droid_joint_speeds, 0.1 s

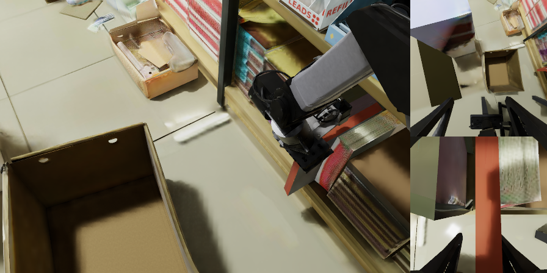R joints 12 127 62 -22 30 86, 352 -319 -235, 13 -48 -87, -96 -27 0, 60. L joints 11 75 99 -84 7 11, 274 354 171, 50 -1 -87, -2 -100 0, 92. Camera -6 14 439, 55 -16 -82, -28 -96 0

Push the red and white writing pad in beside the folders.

[0.43, 0.20, 0.18, -0.38, 0.10, 0.50, 0.35, 0.00, 0.00, 0.00, 0.00, 0.00, 0.00, 0.00]
